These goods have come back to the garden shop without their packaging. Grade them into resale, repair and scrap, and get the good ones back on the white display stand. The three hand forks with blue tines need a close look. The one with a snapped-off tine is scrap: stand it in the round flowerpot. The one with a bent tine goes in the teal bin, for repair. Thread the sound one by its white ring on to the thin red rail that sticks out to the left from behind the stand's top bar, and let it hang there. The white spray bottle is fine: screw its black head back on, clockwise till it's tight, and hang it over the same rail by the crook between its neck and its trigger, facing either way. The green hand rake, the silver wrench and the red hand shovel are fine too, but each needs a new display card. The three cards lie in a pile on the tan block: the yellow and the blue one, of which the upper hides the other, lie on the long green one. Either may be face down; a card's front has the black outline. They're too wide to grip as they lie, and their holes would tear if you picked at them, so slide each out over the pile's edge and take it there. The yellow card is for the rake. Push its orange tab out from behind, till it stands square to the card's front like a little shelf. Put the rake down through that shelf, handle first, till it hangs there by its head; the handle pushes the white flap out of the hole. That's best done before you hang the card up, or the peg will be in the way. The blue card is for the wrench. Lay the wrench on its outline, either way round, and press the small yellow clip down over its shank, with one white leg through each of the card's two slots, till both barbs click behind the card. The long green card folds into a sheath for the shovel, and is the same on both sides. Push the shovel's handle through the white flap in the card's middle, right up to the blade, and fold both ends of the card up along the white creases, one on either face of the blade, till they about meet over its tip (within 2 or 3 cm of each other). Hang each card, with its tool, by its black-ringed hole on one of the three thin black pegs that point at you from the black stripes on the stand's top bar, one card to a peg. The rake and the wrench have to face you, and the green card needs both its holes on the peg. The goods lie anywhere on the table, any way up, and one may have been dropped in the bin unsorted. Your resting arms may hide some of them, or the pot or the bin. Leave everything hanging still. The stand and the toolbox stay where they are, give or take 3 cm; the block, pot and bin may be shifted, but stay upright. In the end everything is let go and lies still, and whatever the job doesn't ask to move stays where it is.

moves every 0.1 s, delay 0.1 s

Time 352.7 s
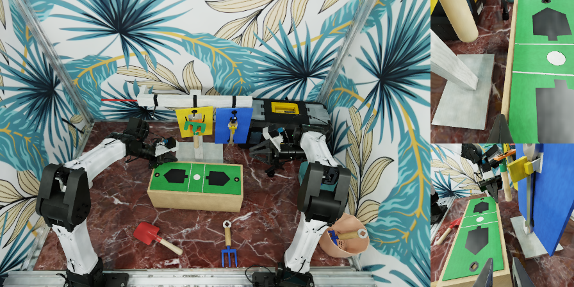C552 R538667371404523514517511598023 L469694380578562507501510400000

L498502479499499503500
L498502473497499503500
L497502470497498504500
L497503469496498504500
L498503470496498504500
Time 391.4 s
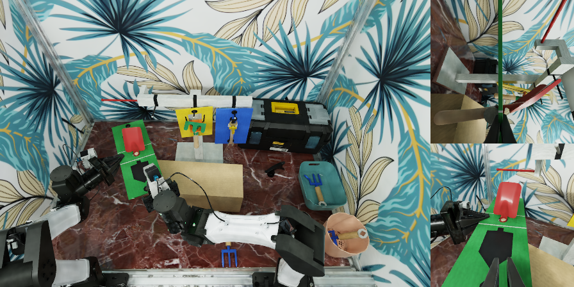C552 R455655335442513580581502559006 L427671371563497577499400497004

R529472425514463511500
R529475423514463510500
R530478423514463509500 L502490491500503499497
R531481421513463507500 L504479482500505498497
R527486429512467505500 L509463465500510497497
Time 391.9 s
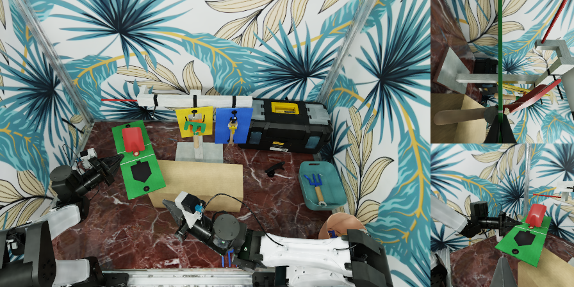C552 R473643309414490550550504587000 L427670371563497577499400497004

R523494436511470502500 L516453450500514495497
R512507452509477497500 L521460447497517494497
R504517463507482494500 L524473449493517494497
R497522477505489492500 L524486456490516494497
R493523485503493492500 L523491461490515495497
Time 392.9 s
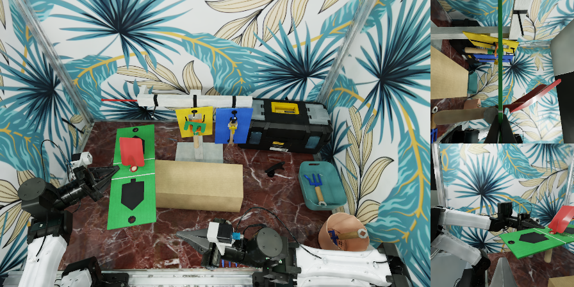C552 R485636288404476517519496598000 L439646341581491558495400493004

R496510498501499497500 L518489480497509499497
R498505499 L523484478499511500497
L528480475500513501497
L536475479501515502497
L540475483502516502497
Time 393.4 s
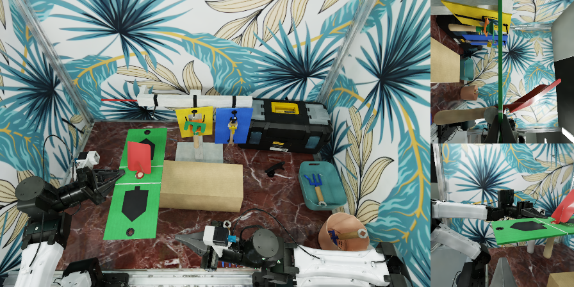C552 R484639288403480516517494598000 L448638332589491545494401491004

L535483491500512502497
L526493501498507502497
L513502507496501502497
L505505507497498501497
L501505505498497501497
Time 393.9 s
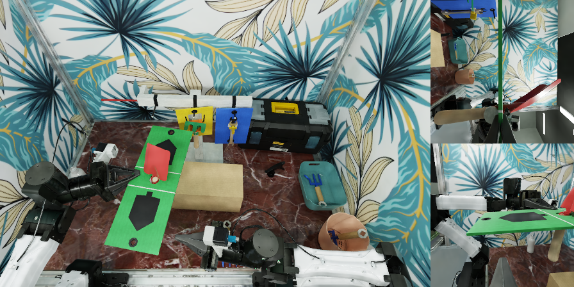C552 R484639288403480516517494598000 L460631327596492528495401489004

L501503502
L501502501
hold
hold
hold
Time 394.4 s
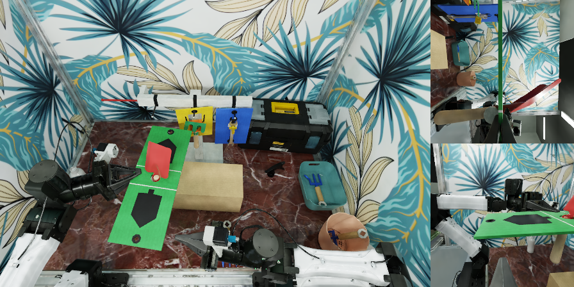C552 R484639288403480516517494598000 L460632328595494531496400491004

hold
hold
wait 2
R492502504499499499500
R485505509499497499500
R475503510
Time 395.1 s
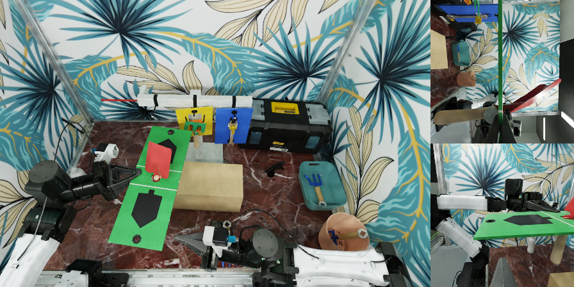C552 R483640288403480515516494598000 L461632328595494531496400491004

R471496509
R478476501500498504500
R487459498500499507500
R498441497501500509500
R500443497500500506500
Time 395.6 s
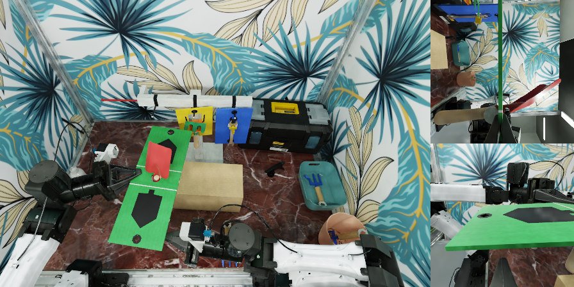C552 R473641290402485513514494599000 L461632328595494531496400491004

R502450502
R504450507
R506446513 L500502500
R508444518500502503500 L500503500
R509447524500502503500 L500503500
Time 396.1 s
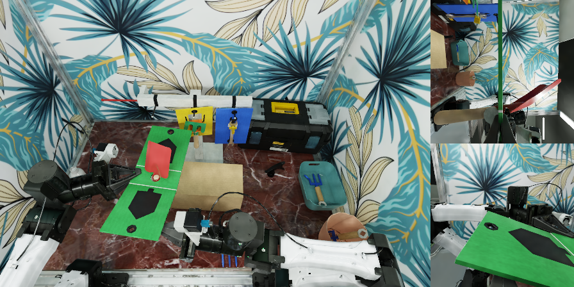C552 R472626290402485512513494599000 L461631328595493531496400491004

R509451527500501503500 L500502500
R508459531 L500503500
R508465533 L500503499
R506474522 L500502499
R505482510 L500502498
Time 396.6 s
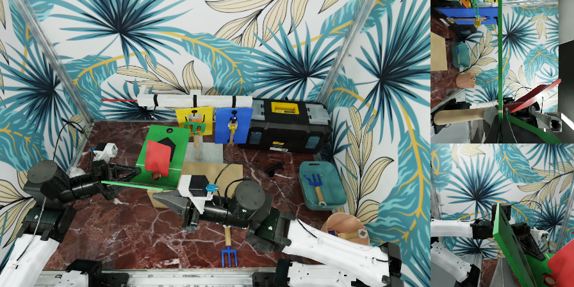C552 R474612302402483515516494599000 L460631329594493533496401491004

R503487501 L501503498
R503489503 L501502498
R504489505 L501502499
R504489505
R503490505
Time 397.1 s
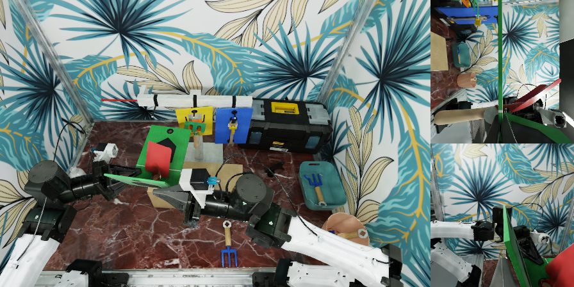C552 R474611302402484511512495599000 L460632328595493532497401490004

R502492505
R501496504
R501499504
R501500502
R500500502
